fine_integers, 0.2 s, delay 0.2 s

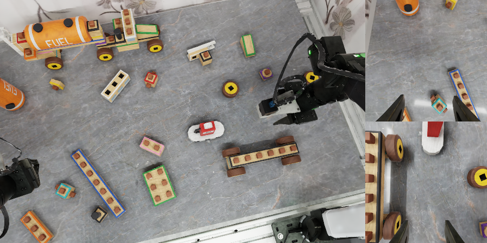R 306 -279 100, 2 41 -91, 100 3 3, 47. L 296 359 155, 49 5 -87, 10 -99 0, 65. Camera 162 7 759, 26 -6 -96, -22 -98 0
30600,-27858,10013,-19569,-20324,-4578,4659,29645,35929,15504,-30048,-1560,-8005,6477

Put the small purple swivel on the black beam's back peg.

36085,-30212,8499,-20015,-22054,-2390,4746,29646,35928,15503,-30048,-1560,-8006,6542
